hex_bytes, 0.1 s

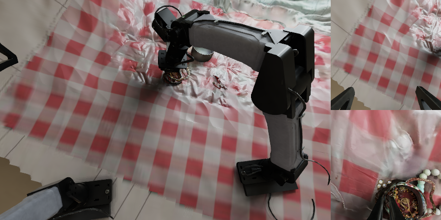R 36 525 360, -13 98 15, 99 13 6, 11. L -320 239 175, -5 87 49, 99 -2 13, 92. Camera 554, 4 94 33, 100 -4 0

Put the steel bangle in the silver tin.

800800800800800800FFF800800800800800800000
